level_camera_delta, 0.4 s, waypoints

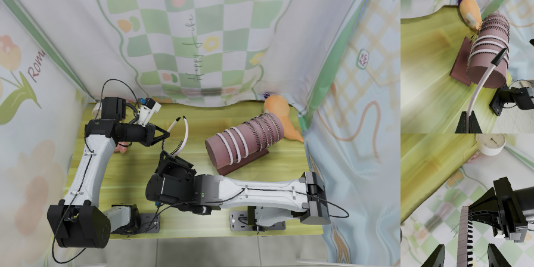R -109 683 270, -35 45 82, -72 -69 7, 47. L -131 717 364, 80 56 22, 58 -61 -54, 4. Camera 954, -2 89 45, 100 2 0

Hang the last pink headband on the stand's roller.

R500496500500500501501 L500500500500500500496
